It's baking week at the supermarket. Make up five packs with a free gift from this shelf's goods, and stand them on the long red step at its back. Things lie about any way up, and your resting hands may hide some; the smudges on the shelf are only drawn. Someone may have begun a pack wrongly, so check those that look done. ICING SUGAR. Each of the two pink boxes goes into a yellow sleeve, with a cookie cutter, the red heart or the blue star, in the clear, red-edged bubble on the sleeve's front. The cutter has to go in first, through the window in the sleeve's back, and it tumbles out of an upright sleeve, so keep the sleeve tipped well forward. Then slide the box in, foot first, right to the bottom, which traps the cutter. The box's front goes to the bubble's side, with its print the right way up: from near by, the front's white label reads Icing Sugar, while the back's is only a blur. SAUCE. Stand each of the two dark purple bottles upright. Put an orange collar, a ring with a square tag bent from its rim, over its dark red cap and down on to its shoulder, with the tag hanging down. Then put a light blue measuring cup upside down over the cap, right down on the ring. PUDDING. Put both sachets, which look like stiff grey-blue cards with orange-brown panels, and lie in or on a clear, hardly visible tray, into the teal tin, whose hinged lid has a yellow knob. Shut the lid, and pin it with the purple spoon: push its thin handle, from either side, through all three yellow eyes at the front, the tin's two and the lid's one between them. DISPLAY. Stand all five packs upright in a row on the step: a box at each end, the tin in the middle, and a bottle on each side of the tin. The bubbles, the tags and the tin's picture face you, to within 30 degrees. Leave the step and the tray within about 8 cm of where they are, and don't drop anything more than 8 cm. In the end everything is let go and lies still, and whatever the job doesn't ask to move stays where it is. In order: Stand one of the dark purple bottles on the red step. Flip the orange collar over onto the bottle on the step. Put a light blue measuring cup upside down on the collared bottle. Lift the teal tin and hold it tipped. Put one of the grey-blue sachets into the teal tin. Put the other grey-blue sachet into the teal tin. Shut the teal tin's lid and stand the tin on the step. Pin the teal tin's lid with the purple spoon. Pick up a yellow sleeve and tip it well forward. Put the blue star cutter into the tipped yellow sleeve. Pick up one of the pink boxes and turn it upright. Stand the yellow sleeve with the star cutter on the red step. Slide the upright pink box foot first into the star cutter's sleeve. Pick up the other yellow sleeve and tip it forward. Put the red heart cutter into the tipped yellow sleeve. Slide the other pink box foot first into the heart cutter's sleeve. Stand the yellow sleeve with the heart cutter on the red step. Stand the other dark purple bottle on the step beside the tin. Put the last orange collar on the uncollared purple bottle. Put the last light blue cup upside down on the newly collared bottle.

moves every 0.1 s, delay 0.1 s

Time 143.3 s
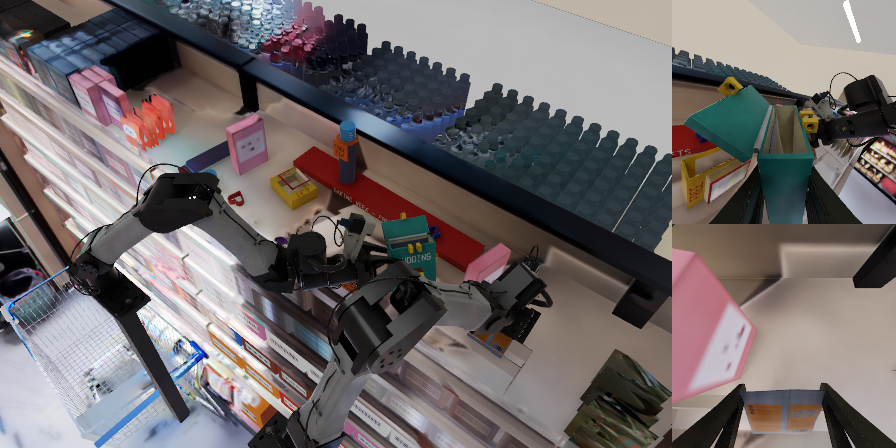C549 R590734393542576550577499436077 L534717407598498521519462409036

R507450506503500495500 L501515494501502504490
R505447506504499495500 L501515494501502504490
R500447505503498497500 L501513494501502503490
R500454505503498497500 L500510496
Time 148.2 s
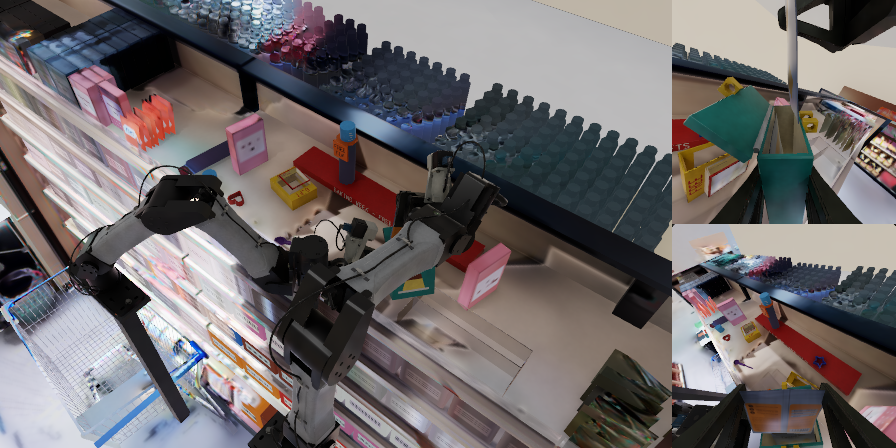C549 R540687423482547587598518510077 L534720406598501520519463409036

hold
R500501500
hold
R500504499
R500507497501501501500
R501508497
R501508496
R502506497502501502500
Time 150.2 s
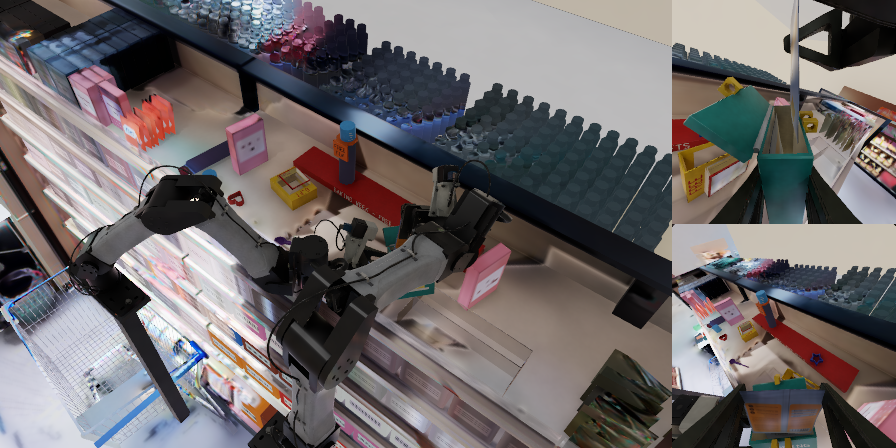C549 R543692420483544588598518509077 L534720406598501520519463409036

R504512502
R503513501
R504515500
R504515500
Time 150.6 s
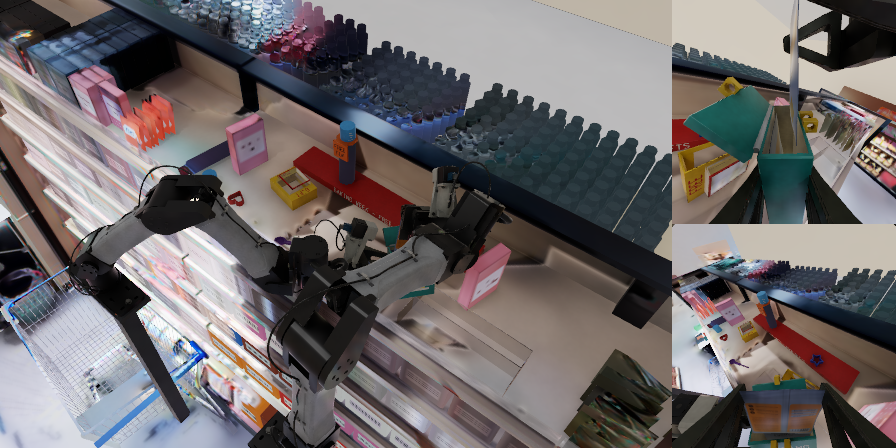C549 R542692420483543589598518510077 L534720406598501520519463409036

R504514501
R504512501
R504511501
R504510502
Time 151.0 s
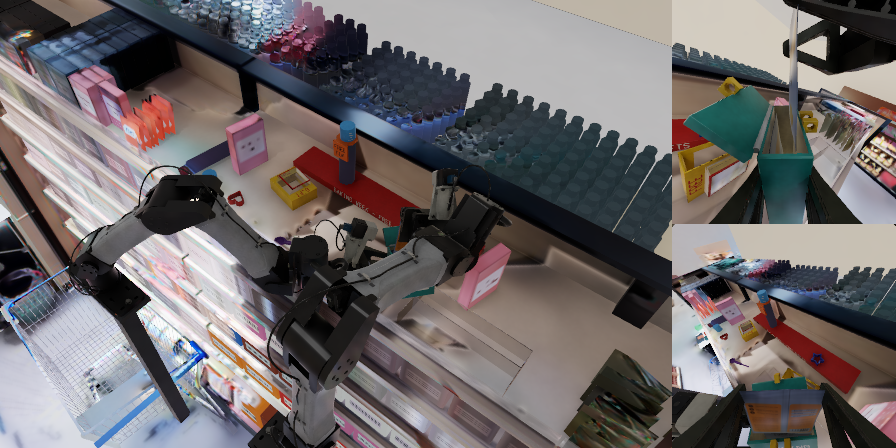C549 R542693420482543589598518511077 L534720406598501520519464409036

R504510502
R505510502
R504509502
R504509502
R504507501
R504505501 L500497500
R503503500 L500496500
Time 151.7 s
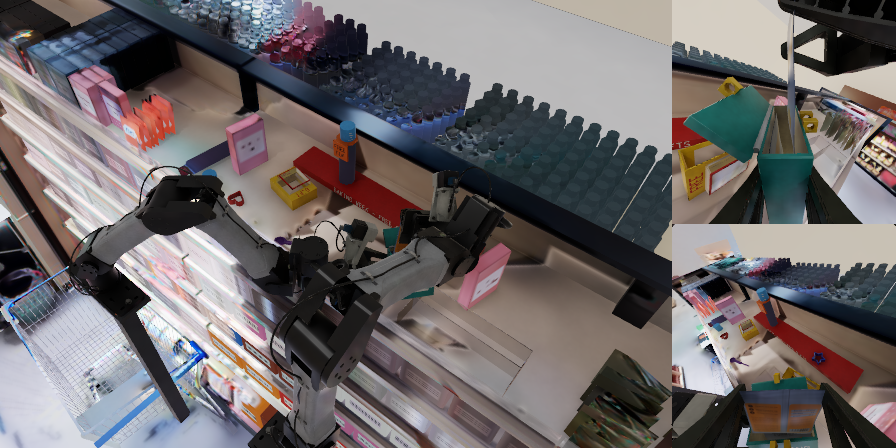C549 R542695420481543588597519511077 L534721406598502520519464409036

R503502500 L500496500
R503501500 L500496500
R502501500 L500496500
R502501500 L500496500
R502501500 L500496500
L500496500
L500496500
L500496500
L500496500
L500496500
L500496500
R498502499500500497500 L500496500
R495503499501498496500 L500496500
R492506497501497492500 L500497500
R489507495502496489500 L500496500
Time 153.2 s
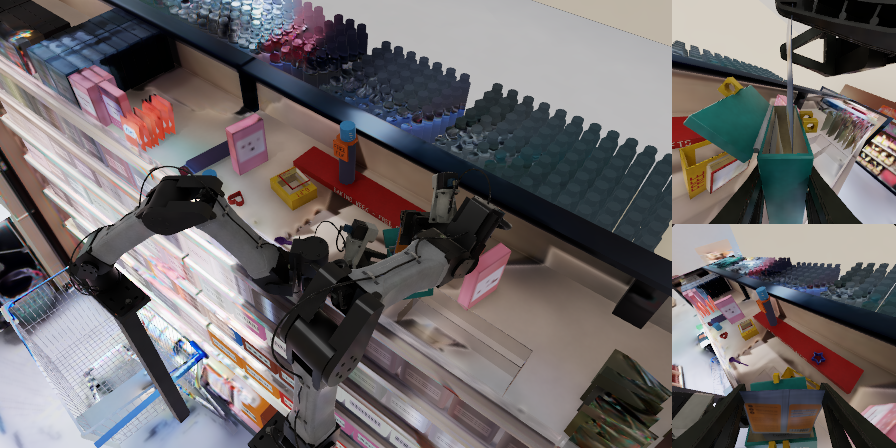C549 R542696420481543588598518512077 L534722406598503520520464409036

R488507494502496487500 L500494499
R488505493502496486500 L501493499
R490509491502497488500 L501494499
R492511490502498490500 L501494499
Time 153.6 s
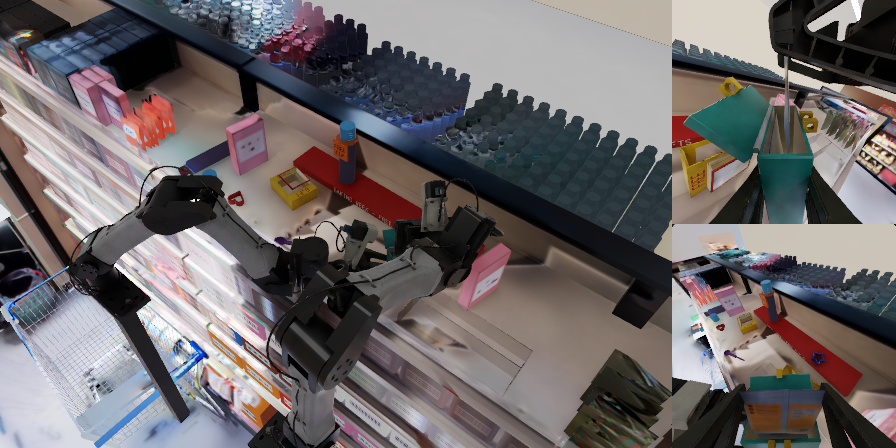C549 R539701418482542589598505518077 L534722406598503519519464409036

R494508492501499494500 L501495499
R495506492501500497500 L501495499
R496501493 L501497500
R497502492 L501497500
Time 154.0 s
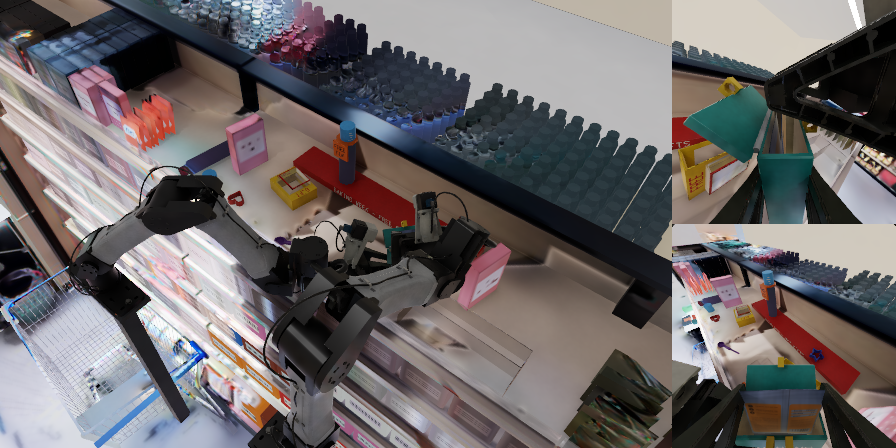C549 R539707417483543589598501518077 L534722406598502519519464409036

R497500493 L501497499
R497500493 L500497500
R497500493 L500497500
R497499494 L501497500
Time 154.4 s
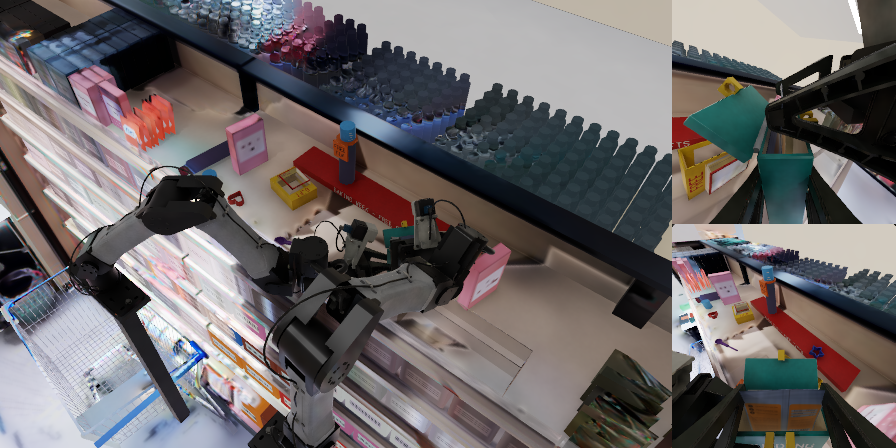C549 R539709416484543589598500518077 L534722406598502519519464409036

R498498495 L500497500
R498497495 L500497500
R498497495 L500497500
R498497496 L500497500
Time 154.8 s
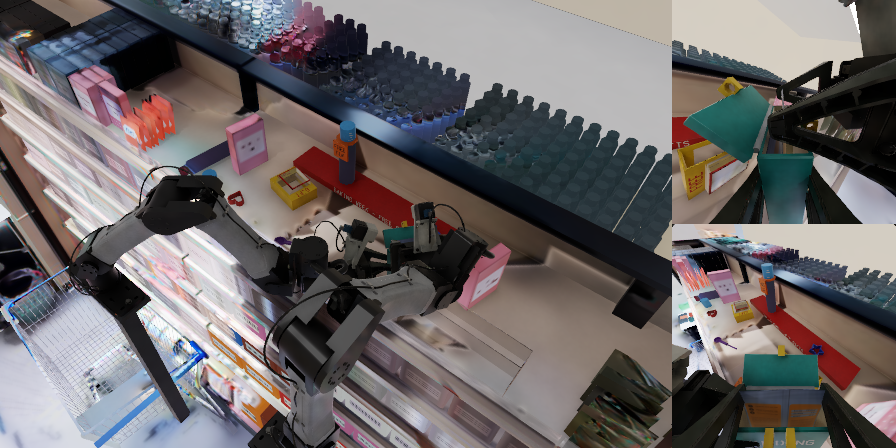C549 R539710415484543589598500518077 L534722406598502519518464409036

R498496496 L500497500
R497496497 L500497500
R497496497 L500497501
R497496497 L500497501
R497496497 L500497501
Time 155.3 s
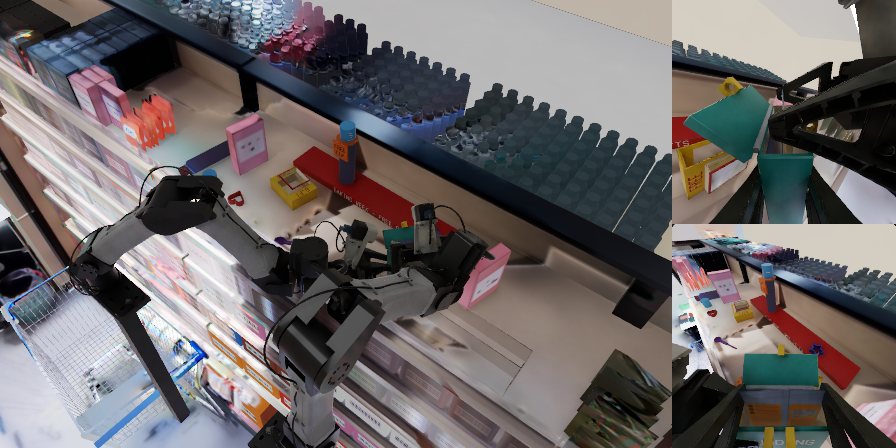C549 R539710415483543589598500518077 L534722406598502519518464409036

R497495498 L501497501
R497495498 L501496502
R498496499 L501497503
R498497500 L501498502
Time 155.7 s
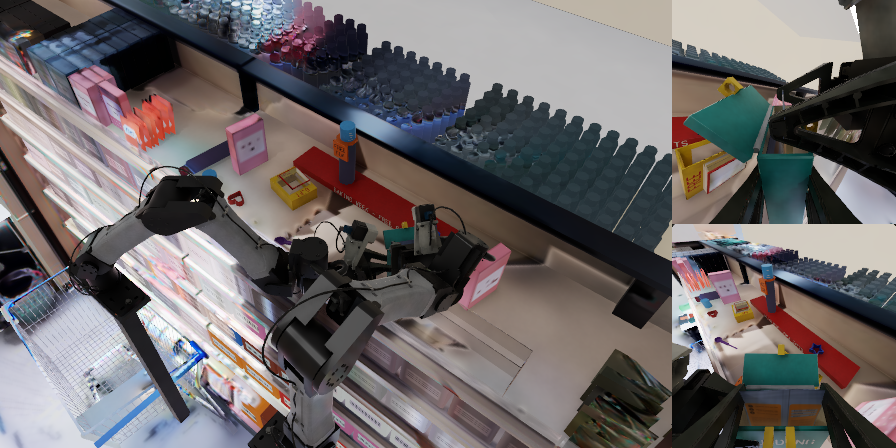C549 R539709414484542589598500518077 L534721405598502519518464409036

R498499500
hold
hold
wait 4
R499500500500500500514
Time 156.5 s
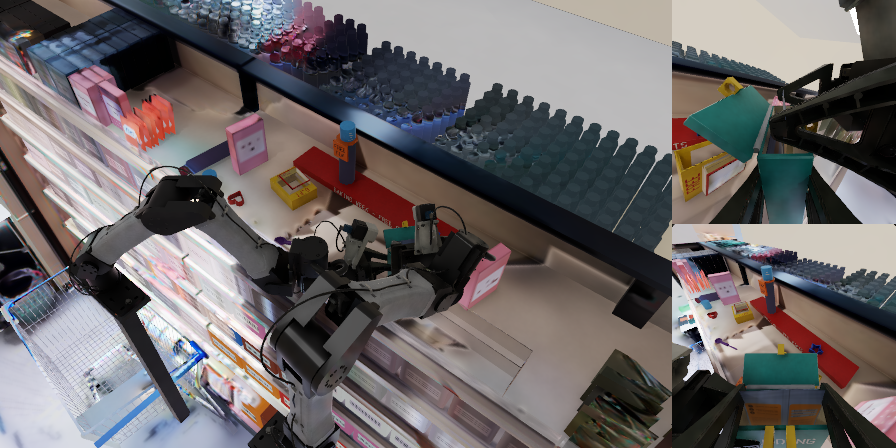C549 R539709414484542589599500517077 L534721405598502519518464409036

R499500500500500500514
R498500500500499500509
R498500501
R498500501
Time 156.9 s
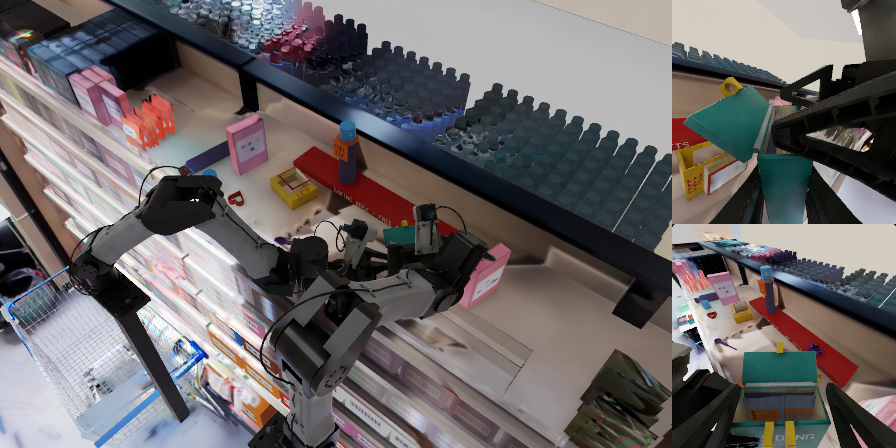C549 R539709414485542589599500517090 L534721406598502520519464409036

R498500501
R498500501
R498500501
R498500501
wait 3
R500498501
R501497502500501500500
R501486506
R502476510501501499500
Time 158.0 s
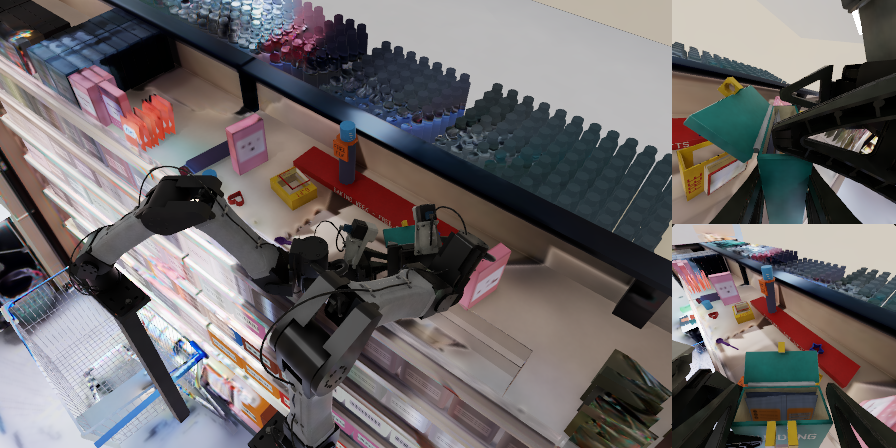C549 R539709414484543589598502517090 L534721406598502520519464409036

R502462515502501497500
R502449520504500495500 L498504500
R502456517505500495500 L498506500
R504457511505498492500 L498506501
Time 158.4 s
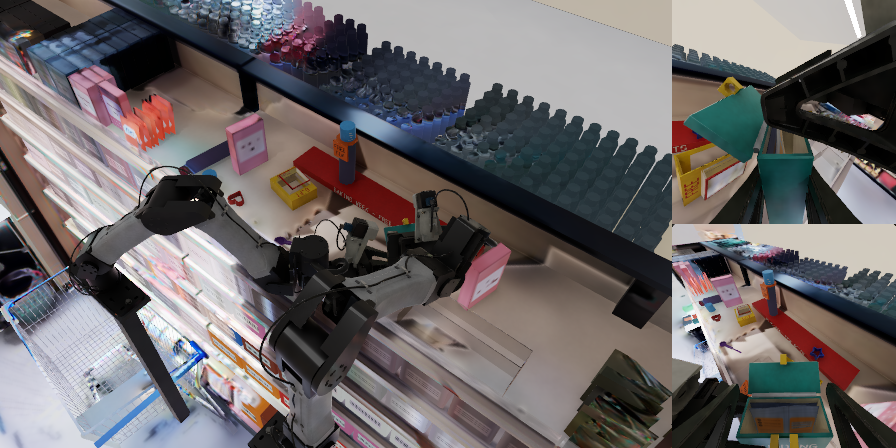C549 R538700418483543589598501518090 L535719405598500520518463409036

R504458505503495490500 L498506501
R507458497503488484500 L493502503504506500490
R509463490504482480500 L488497504509512499490
R509475486505477479500 L481490508513517498490
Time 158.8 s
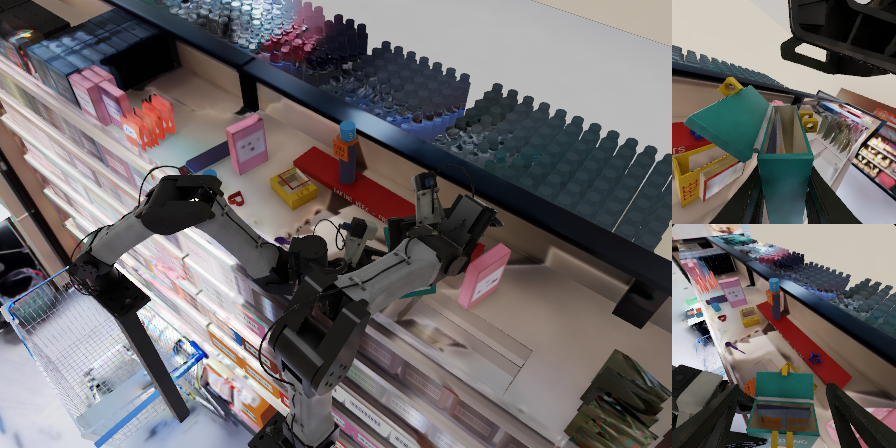C549 R537691415478548585596497527090 L533718405599498515514464408036

R511484486506475479500 L477484512516520496490
R508487489509473480500 L477480511517522494490
R507486492512472480500 L477481507518524493490
R504487495516473482500 L479486502518525494490
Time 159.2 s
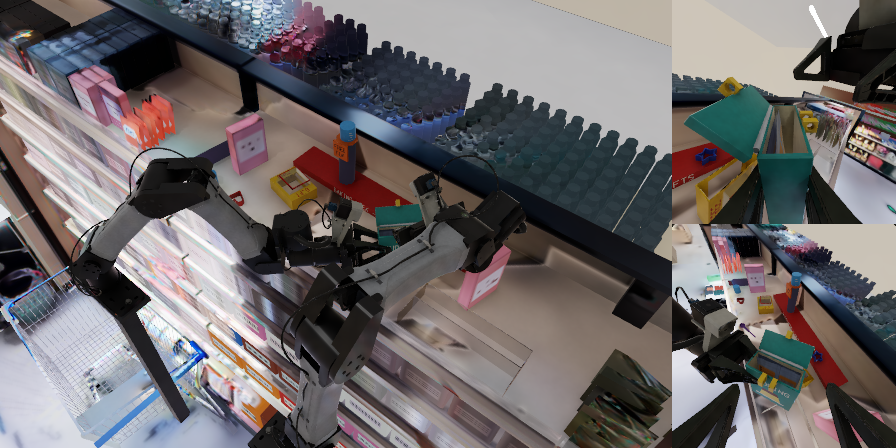C549 R537690408462553576586490550090 L527709413599487498495477403036

R503490498518474484500 L479490500518526495490
R500494501519477488495 L480491500518525494490
R499496504520479491495 L481490501518525494490
R495500510518485494491 L483492501518525494490
